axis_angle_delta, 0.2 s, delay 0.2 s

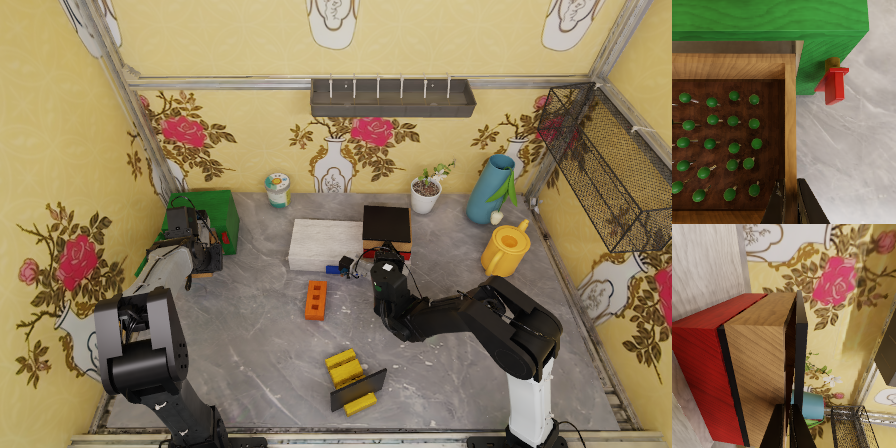R 436 -67 138, 98 -10 -15, 14 -3 99, 4. L 417 384 108, 52 6 -85, 8 -100 -2, 7. Camera -130 61 894, 65 0 -76, 0 -100 0

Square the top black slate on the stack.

right position: -2.8 2.3 0.8; rotation: 0.00 0.10 0.99 4.1; gripper: 0.3
left position: 3.6 0.3 -0.1; rotation: -0.46 0.89 0.00 1.1; gripper: 0.0
